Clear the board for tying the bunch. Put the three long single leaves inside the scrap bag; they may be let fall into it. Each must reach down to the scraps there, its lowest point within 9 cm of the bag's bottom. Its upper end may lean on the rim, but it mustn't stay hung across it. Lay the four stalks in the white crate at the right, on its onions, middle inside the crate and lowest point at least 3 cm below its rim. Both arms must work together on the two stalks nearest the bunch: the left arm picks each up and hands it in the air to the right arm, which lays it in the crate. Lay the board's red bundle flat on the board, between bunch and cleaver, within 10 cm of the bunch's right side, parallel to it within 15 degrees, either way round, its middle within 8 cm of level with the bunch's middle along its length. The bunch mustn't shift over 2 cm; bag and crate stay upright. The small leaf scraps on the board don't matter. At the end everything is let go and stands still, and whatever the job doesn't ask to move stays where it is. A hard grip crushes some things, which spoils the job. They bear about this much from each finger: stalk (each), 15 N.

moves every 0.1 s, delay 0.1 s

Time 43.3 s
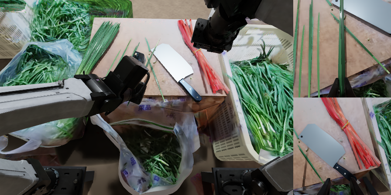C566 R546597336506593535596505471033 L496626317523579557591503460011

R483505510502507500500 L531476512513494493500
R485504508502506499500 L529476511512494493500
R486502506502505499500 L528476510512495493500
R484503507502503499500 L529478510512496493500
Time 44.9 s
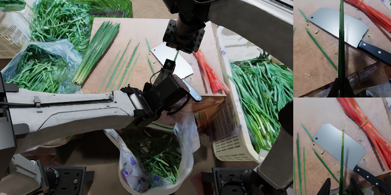C566 R530602341506593537593508465033 L518625314526570567592503461011

R502500502501501497500 L507480510507497495500
R502500502501501497500 L507480510507497495500
R502500502 L507480510507498495500
R501500501 L507482508506498495500
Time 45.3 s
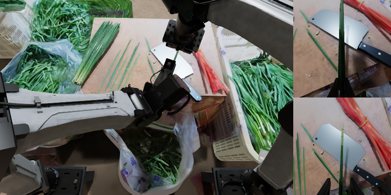C566 R530602341506593537593507465033 L518624315526568569593503462011

L504487505504499497500
L502491502502499498500
L501494501
L500496500
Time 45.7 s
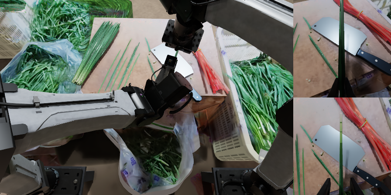C566 R530602341508592538593506465033 L520621316526565572593502464011

L500497499
L500497499
L500497499
L500497500
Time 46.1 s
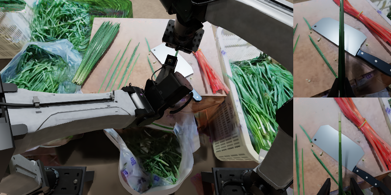C566 R530602341509592538593506465033 L520621317526564572593502464011

L500497500
L500497500
L500498499
hold
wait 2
